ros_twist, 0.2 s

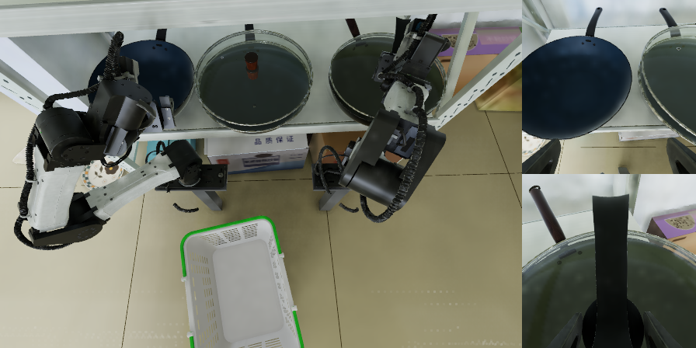R 286 -345 513, 82 -21 -53, -26 -97 -1, 56. L 106 275 596, 82 3 -57, 2 -100 -2, 94. Camera -249 -4 1082, 35 4 -94, 1 -100 -4

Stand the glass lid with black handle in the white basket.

right_twist: {linear: {x: 0.000, y: 0.000, z: 0.000}, angular: {x: 0.00, y: 0.00, z: 0.00}}
right_gripper: {position: 0.047}
left_twist: {linear: {x: 0.000, y: 0.000, z: 0.000}, angular: {x: 0.00, y: 0.00, z: 0.00}}
left_gripper: {position: 0.094}
